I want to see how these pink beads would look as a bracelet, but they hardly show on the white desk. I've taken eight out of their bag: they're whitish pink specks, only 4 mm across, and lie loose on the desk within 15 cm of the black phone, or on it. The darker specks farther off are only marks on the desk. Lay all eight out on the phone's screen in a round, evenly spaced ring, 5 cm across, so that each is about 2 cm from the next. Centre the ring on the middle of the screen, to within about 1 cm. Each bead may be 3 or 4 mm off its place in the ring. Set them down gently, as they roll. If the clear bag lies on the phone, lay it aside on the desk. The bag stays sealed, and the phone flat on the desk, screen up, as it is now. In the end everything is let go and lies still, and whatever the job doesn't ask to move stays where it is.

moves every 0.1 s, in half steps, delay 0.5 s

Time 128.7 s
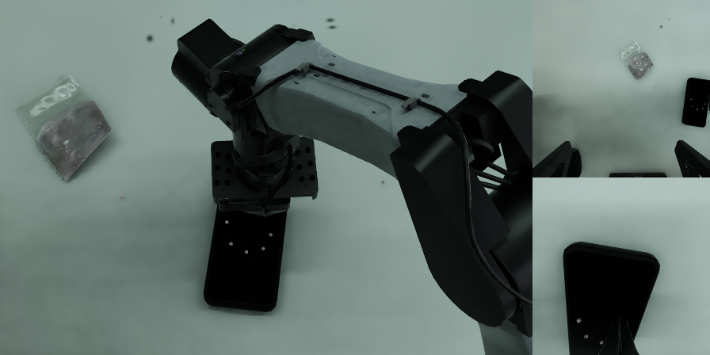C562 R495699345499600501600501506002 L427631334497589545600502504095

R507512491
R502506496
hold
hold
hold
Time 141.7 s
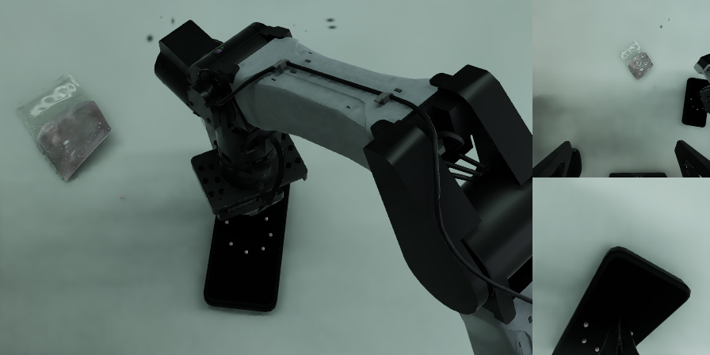C562 R492701346500600499592500540003 L427631334497589545600502504095

R500490500500500500507
R500484500
R500466500
R500450502
R487436504502500502506
R475428507504500502506
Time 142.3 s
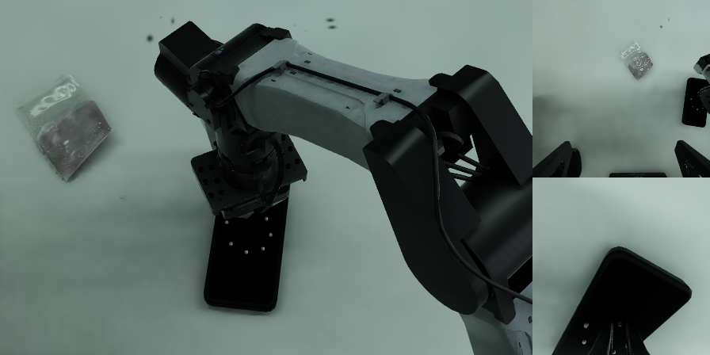C562 R492701346501600499592500540014 L427631334497589545600502504095

R451444506
R435462504
R421486504
R417500502495506495500
R417500502495506495500
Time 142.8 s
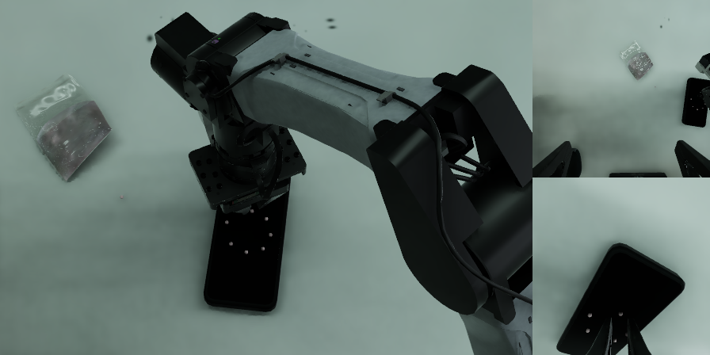C562 R490696346501600499591500540019 L427631334497589545600502504095

R419492502496508498500
R429490501496508498500
R440490499495508495500
R458498497498506498500
R471506492500506502500
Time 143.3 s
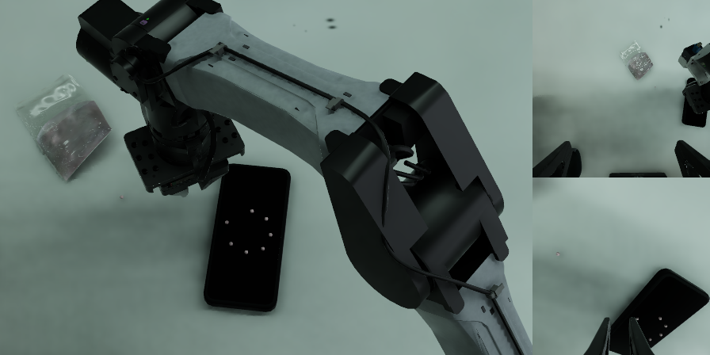C562 R472693349499600501591501542019 L427631334497589545600502504095

R491518489
R488526497
R487530504500504500500
R489534505
R491532505498502498500
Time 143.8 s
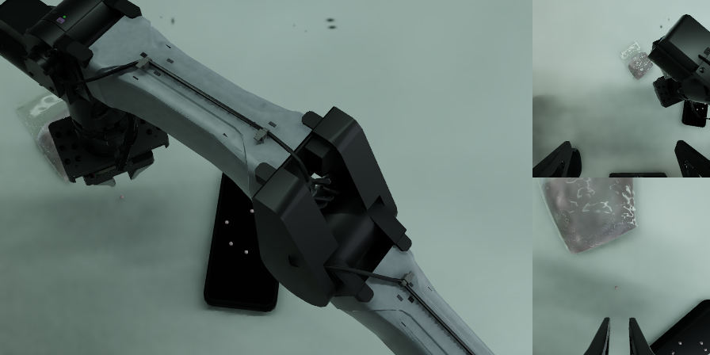C562 R457693350497600502591502542019 L427631334497589545600502504095

R496526503
R495514505
R496504503
R496500503
R498500504
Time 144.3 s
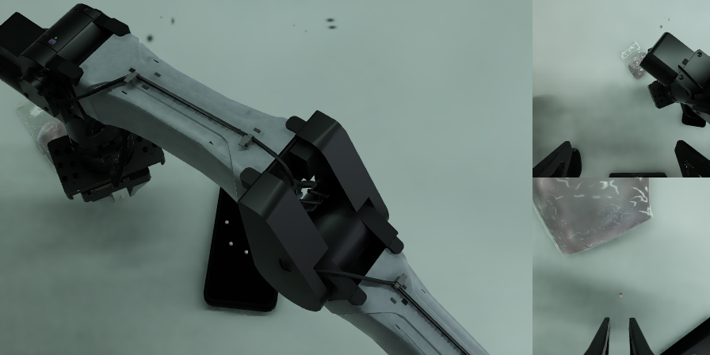C562 R456699349499600500591501541019 L427631334497589545600502504095

R496500503
R498500504
R498500504
R498498504
R498498504
R498496502
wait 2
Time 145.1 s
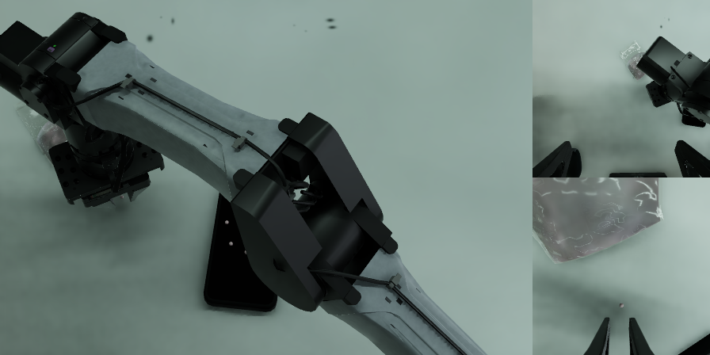C562 R456701350500600500591500541019 L427631334497589545600502504095

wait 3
R499500508502500502500
R498502516503500504500
R498508514
R499512508502500500500
R503516504
R504516502498500498500
R504520502
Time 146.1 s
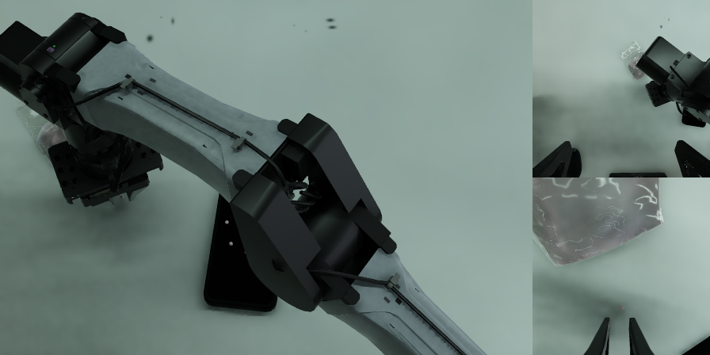C562 R455702350499600501592501540019 L427631334497589545600502504095

R504522502497500496500
R504518502
R506512501
R510508497
R510506497
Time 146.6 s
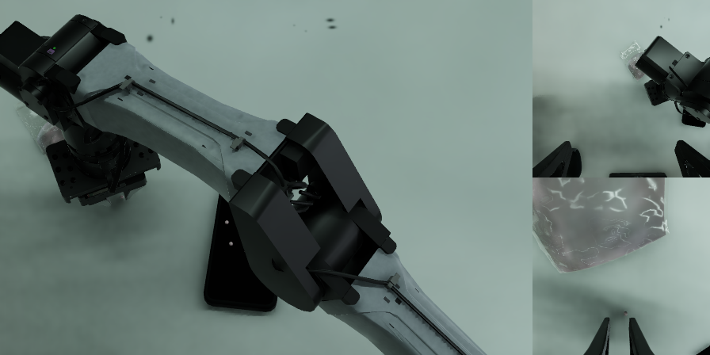C562 R455703351498600501592501540019 L427631334497589545600502504095

R510506497
R510506497
R510506497
R510504497
R510506497
R508504497
R508506497
R508506497
R502504500
R500504500
R500504500
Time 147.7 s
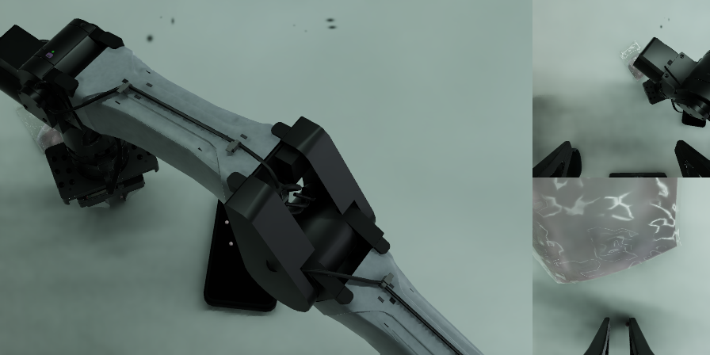C562 R454704351498600501592501540019 L427631334497589545600502504095

R500504500
R500504500
R500504500
R500504500
R500504500500500500495
R500506500500500500495
R500504500500500500494
R496504500500498502495
R496504500500498502495
R494504499500498502495
R494492499502498502495
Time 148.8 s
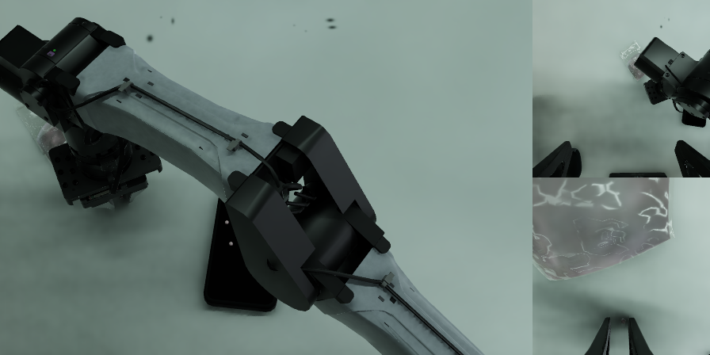C562 R455704351500600500592500539015 L427631334497589545600502504095

R494480499503498504495
R492464499507498507500
R492450499509498511500
R492434501508498513500
R485418504512498516500
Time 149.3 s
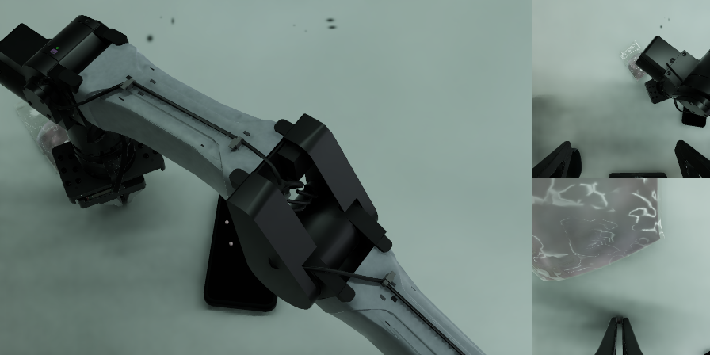C562 R456704351500600500592500539003 L427631334497589545600502504095

R483400508514504518507
R489386507514512518500
R502398502507528511500
R514416500501544504500
R531432496498560502500
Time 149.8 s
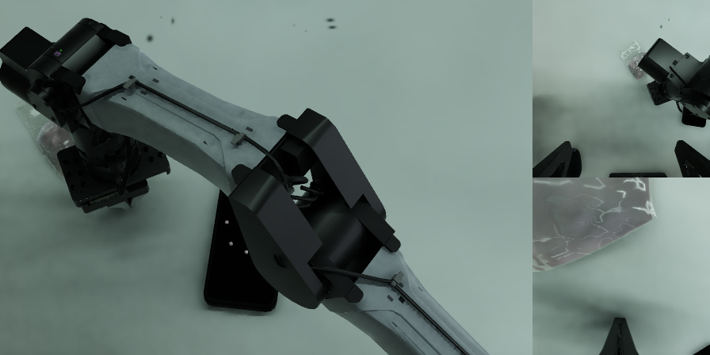C562 R457704350501600499592500539002 L427631334497589545600502504095

R547450492496572498500
R564458486498582500500
R566446488505588505500
R563438492515588512500
R554436503520588517500
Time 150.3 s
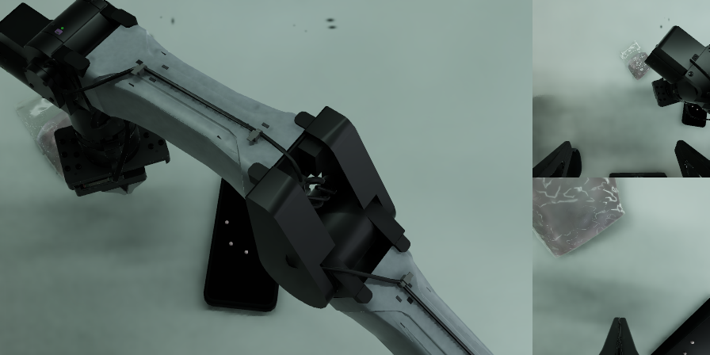C562 R459695350500600500597500524002 L427631334497589545600502504095

R547450508520580517500
R541462509520574517500
R527480511518558514500
R513490512516544514500
R492496519516526514500
